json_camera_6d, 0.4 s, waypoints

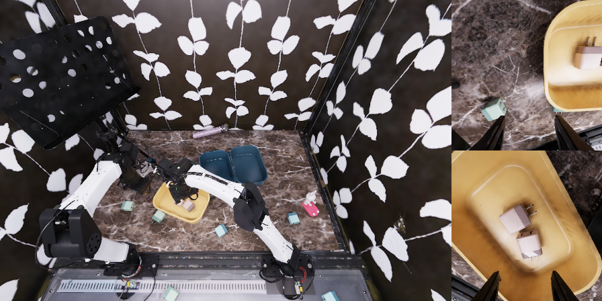R -178 199 822, -15 54 83, 83 -39 41, 54. L -357 169 827, 5 56 83, 90 34 -28, 56. Camera 875, 0 -64 -77
{"right": {"position": [-0.178, 0.199, 0.822], "rotation": [-0.545, -0.743, 0.389, 0.825, -0.393, 0.405], "gripper": 0.054}, "left": {"position": [-0.357, 0.169, 0.827], "rotation": [0.438, -0.759, 0.483, 0.898, 0.338, -0.283], "gripper": 0.056}}

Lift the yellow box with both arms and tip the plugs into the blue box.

{"right": {"position": [-0.141, 0.204, 0.810], "rotation": [-0.200, -0.784, 0.588, 0.975, -0.100, 0.200], "gripper": 0.056}, "left": {"position": [-0.357, 0.169, 0.827], "rotation": [0.438, -0.758, 0.484, 0.898, 0.339, -0.282], "gripper": 0.056}}
